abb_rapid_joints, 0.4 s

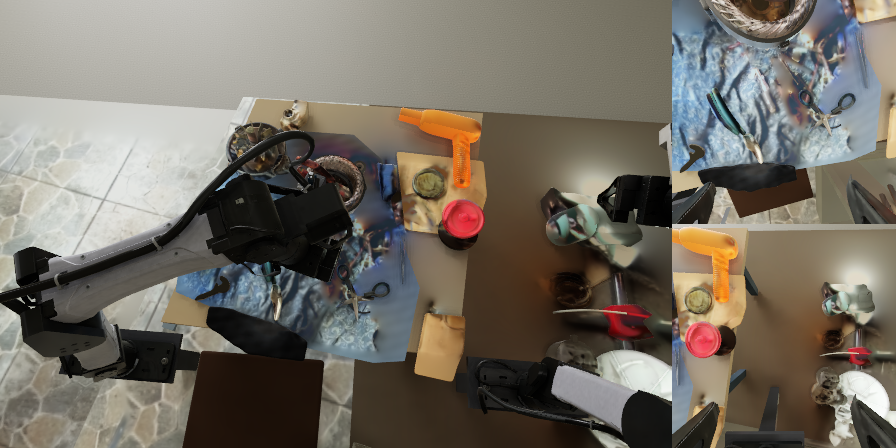R joints -14 78 98 -85 -6 -12, 274 -451 303, 44 -1 -90, -1 -100 0, 92. L joints -65 111 114 -83 -6 -49, 186 47 207, 18 -13 -97, -27 -96 8, 92. Camera -4 -24 858, 35 3 -94, 8 -100 0
T_ROB_R: MoveAbsJ [-14.2,78.2,98.3,-84.9,-5.6,-12.0], vmax, fine, tool0;
T_ROB_R: g_MoveTo 91.8;
T_ROB_L: MoveAbsJ [-64.7,110.5,114.2,-82.8,-5.7,-48.7], vmax, fine, tool0;
T_ROB_L: g_MoveTo 91.8;

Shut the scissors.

T_ROB_L: MoveAbsJ [-67.0,119.7,117.1,-80.0,-3.0,-50.0], vmax, fine, tool0;
